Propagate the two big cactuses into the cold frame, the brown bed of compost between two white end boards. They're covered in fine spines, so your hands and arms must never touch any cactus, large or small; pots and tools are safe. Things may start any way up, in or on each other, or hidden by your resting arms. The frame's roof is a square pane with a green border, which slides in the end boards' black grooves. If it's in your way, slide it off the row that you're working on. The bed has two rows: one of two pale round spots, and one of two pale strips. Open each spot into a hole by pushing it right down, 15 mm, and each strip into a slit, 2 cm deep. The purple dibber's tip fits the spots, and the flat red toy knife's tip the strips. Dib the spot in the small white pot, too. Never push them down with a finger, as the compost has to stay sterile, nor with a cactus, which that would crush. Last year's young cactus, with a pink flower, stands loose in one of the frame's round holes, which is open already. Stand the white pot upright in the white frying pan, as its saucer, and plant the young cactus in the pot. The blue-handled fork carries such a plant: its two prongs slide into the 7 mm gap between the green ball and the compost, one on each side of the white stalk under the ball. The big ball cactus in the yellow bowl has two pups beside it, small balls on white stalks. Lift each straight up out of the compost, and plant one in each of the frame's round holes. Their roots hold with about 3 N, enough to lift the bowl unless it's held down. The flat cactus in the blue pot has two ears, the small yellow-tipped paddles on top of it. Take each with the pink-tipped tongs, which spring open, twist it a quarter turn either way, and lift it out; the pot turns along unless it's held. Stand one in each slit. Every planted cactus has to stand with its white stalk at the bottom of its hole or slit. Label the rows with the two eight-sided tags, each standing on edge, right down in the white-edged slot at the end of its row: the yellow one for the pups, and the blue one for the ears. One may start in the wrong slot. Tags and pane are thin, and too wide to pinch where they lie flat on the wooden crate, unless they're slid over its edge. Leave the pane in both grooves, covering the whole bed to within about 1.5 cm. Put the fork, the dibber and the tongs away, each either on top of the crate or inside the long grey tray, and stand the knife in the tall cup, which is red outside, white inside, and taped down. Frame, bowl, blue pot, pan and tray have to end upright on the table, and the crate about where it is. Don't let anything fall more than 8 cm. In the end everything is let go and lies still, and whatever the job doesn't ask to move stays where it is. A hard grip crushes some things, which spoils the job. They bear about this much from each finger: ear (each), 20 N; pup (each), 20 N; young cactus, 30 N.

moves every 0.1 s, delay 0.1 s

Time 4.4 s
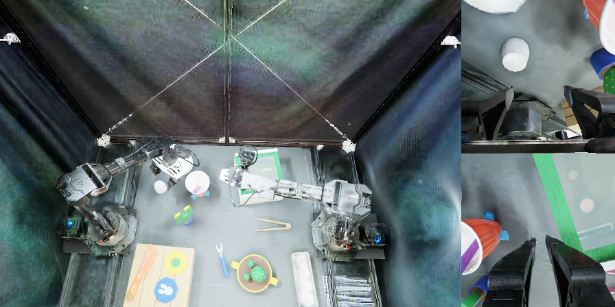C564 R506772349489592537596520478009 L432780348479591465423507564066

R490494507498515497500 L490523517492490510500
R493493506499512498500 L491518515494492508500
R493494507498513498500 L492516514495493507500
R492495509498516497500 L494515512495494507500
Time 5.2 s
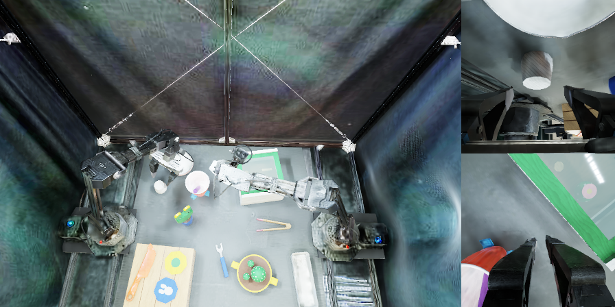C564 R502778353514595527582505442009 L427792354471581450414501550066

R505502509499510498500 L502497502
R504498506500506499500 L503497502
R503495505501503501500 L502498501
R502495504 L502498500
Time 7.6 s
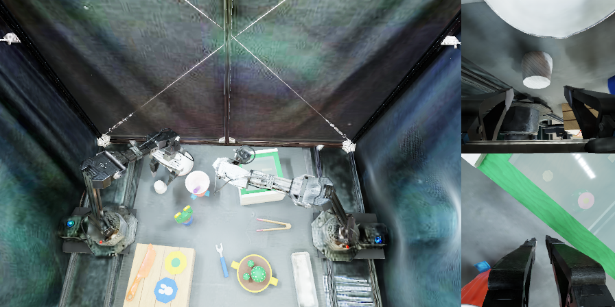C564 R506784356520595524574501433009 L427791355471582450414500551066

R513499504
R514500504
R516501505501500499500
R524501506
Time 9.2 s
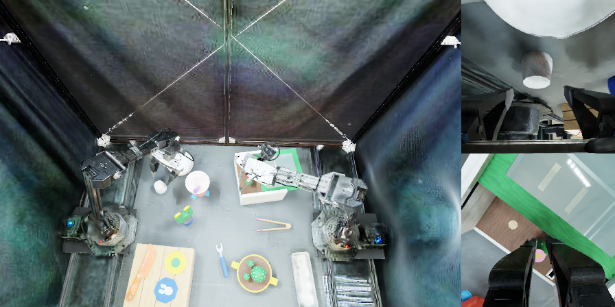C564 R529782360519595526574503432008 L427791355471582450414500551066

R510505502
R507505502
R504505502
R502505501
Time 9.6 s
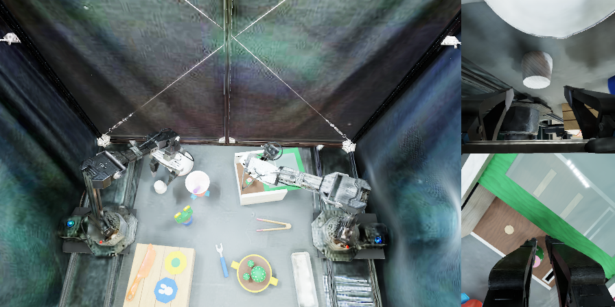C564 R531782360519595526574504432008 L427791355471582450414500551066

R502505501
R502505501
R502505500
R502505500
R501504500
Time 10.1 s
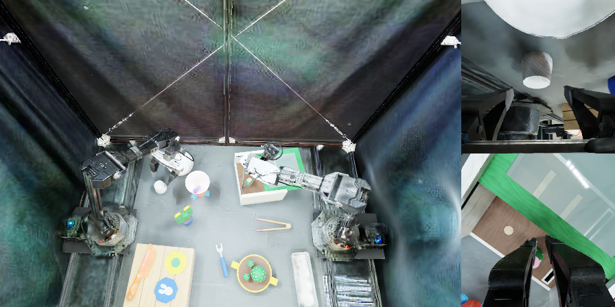C564 R532782360519595526574503433008 L427791355471582450414500551066

R501504500
R501503501
R500503500
hold
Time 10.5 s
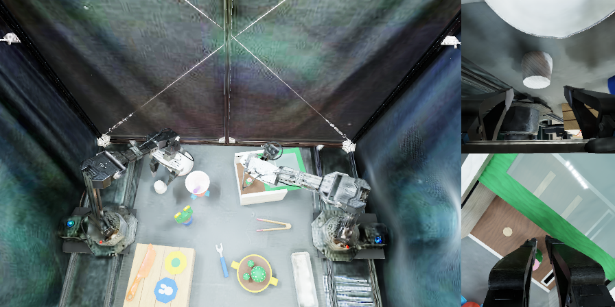C564 R532783361520595525574502433008 L427791355471582450414500551066

hold
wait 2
L500505500
L498510500
L498514498500501499500
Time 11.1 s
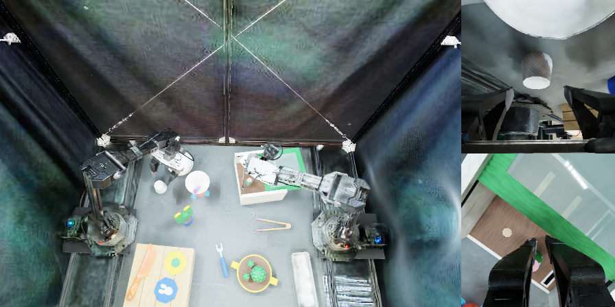C564 R532783361520595525574502433008 L427791355471582451414500550066

L495517496
L494519494
L494521493
L493521493
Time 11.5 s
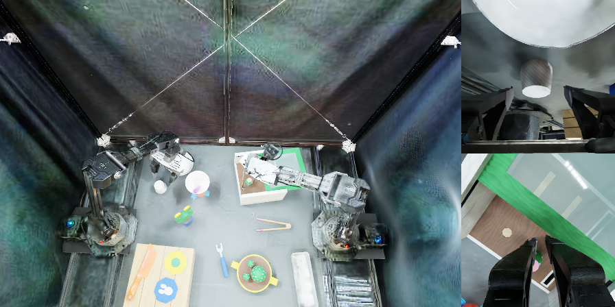C564 R532783361520595525574502433008 L427795355473583452414501551066

L493519492
L493516493
L495512494
L495512494
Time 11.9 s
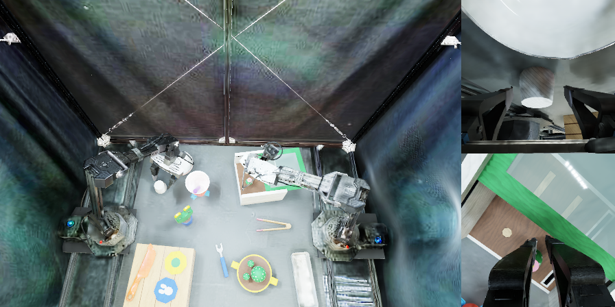C564 R532783361520595525574502433008 L426800354473584452414501550066

L495512493
L494513492
L495513492
L495511494
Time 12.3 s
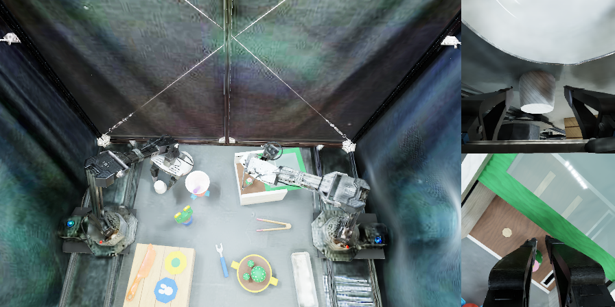C564 R532783361520595525574502433008 L426802353473584452414501550066

L495508494498501502500
L496506495
L496505495
L496505495
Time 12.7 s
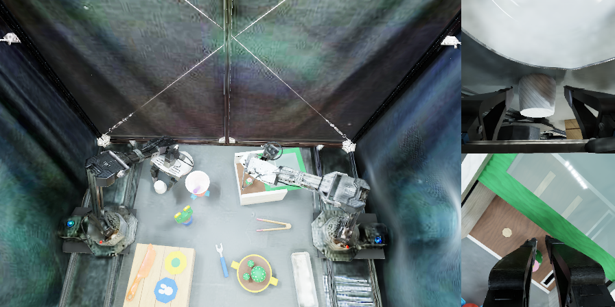C564 R532783361520595525574502433008 L426803353472584452414500551066

L496505495
L497504496
L498503498
hold
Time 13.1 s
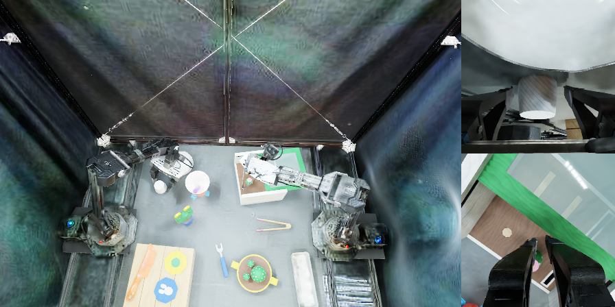C564 R532783361520595525574502433008 L425804352471583451414500551066

hold
hold
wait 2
L500500500500500500472
L501500500499500500472
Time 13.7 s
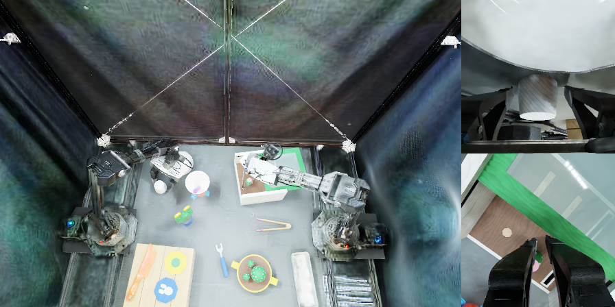C564 R532783361520595525574502433008 L425805352471582451414500551060

L500500500500500500484
L500500501500500500487
L500499501500499500487
L501500501500500499487
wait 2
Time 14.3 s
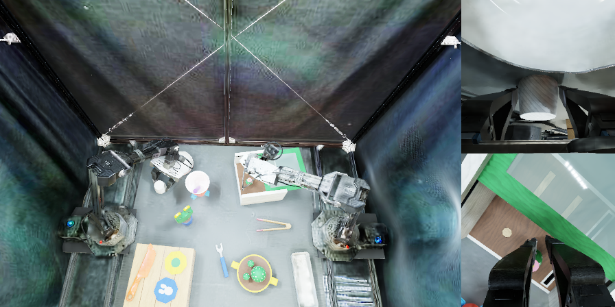C564 R532783361520595525574502433008 L425805351471582451414500551052

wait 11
R494489499 L500486500
R488478497499499499500 L501473500
R483472486494498503500 L500464502506498499490
R481471474490498507500 L499463503512496498490
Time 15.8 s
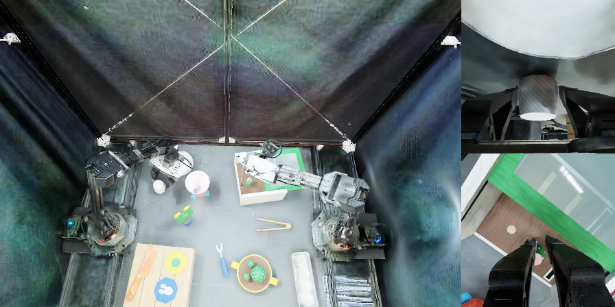C564 R530779361520595524574501432008 L425800351471582450414501551052

R483476466486499510509 L499473502518495498490
R484475463484499512509 L497485498520495499490
R485476462484499513513 L499494495522496499490
R486477463484499513509 L501496494523496499490
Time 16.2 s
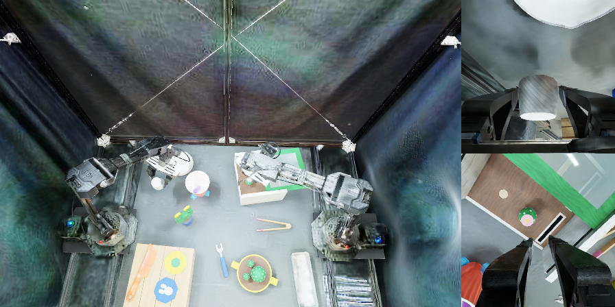C564 R525772350510599507574497433017 L425792352476591466411493544052

R486477462484499513512 L501499494523495499490
R487478462483500513508 L502500494522495499490
R488479463483500513507 L502501494522496498490
R489480463482500512500 L502501494522496498490
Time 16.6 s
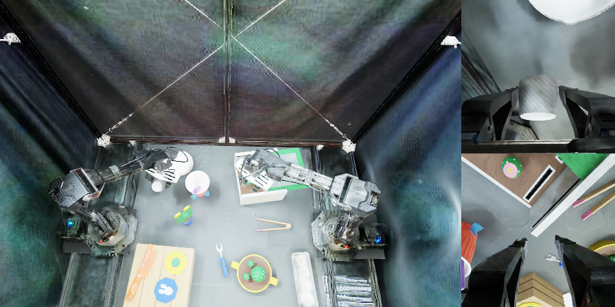C564 R520765337495599487575495434031 L426792350480597491407484534052

R492484469485500509500 L501501495523496497490
R493487474487500508500 L500501496523497497490
R497492484492500505500 L499501496522497496490
R499496493496500503500 L498501496522497496490
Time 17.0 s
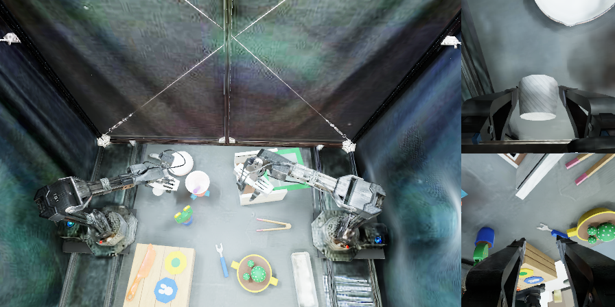C564 R516760327486595472576493435033 L427792348483598513405480523052

R501498498 L497502496522497496490
R501498499 L497503496522498495490
R502498499 L497502497522499495490
R501498500 L497502498522499495490
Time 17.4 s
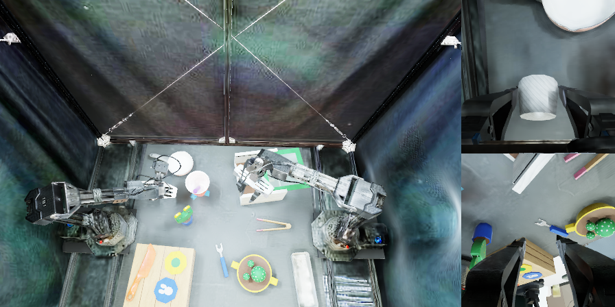C564 R516759326484594469576492436033 L427792346487592537402482511052

L498502498522500494490
L498502499522501494490
L498501499522501494490
L498501499522501494490
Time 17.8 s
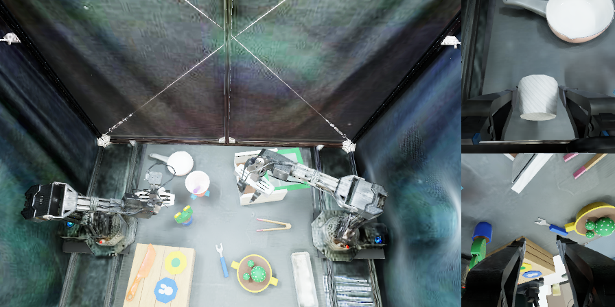C564 R516759326484594469576492436033 L427793344495579561400492502052

L497504500521501495490
L497505501520502495490
L497510502514502498490
L497513502508503501490
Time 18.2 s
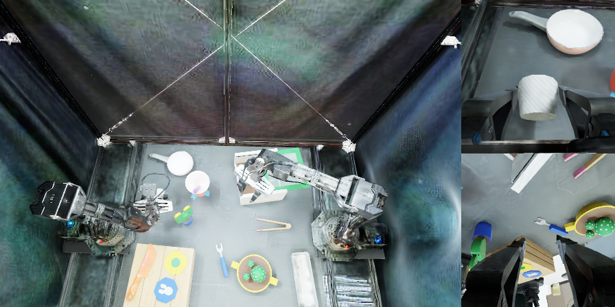C564 R516759325483594469576492436033 L427794343501564577400502499052

L497513502505502503490
L496510502503502503490
L497509502502502502490
L496509502502501502490
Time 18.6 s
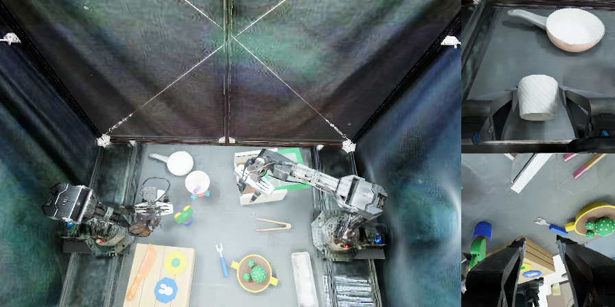C564 R516759325483594469576492436033 L427798343501560580400502500052

L496509502502501502490
L497509502502501502490
L497508502502502502490
L496505501502502502490
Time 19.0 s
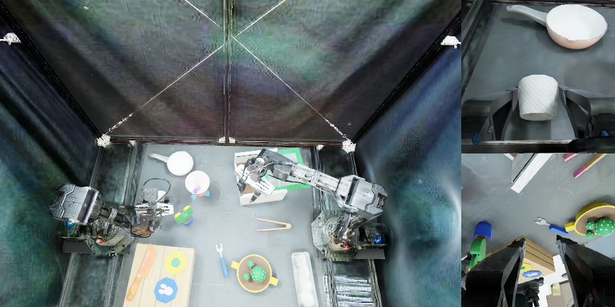C564 R516759325483594469576492436033 L427800344501559580400503500052

L495505501
L495505500
L495505500
L495505501
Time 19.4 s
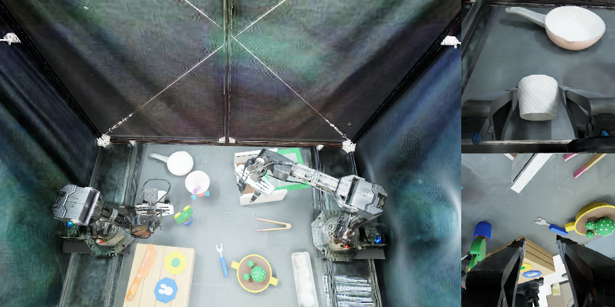C564 R516759325483594469576492436033 L427800344502558581400503501052

L495505501
L495505500
L495505500
L495504500500500503490
L494504501500500503490
L495503501
L496502500
L495502500
L496503500
L495503501
L496502501
L497502500
L496502500
L496502500
L496502501
L496502501
L496502500500500502514
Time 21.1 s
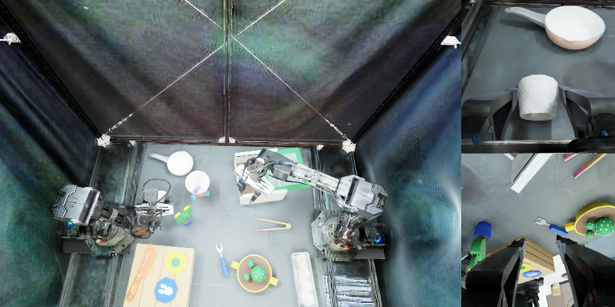C564 R516759325483594469576492436033 L427800344502558581400503501052

L496503500500500502514
L496502501501501502511
L497500502
L499499502
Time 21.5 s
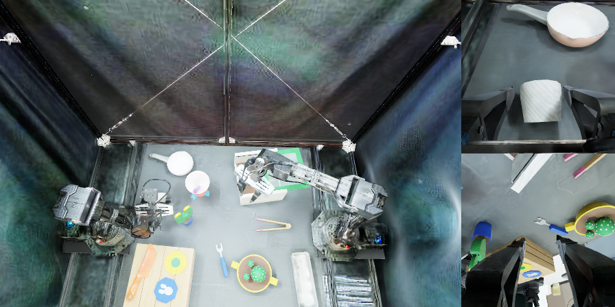C564 R516759325483594469576492436033 L426801344501559581400501501065

L500499501
L499500501
L499500500495500500500
L499500500490500500500
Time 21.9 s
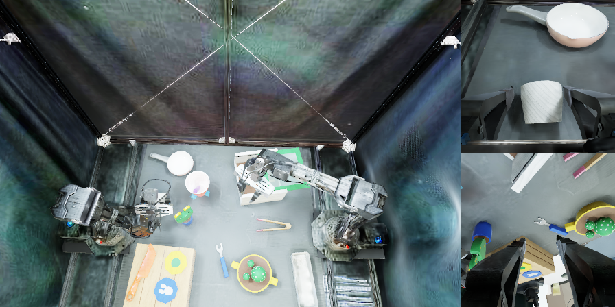C564 R516759325483594469576492436033 L426801344502559581400501502065

L499500500484499500500
L501500500480499499500
L503500500478499498500
L506499500477498497500
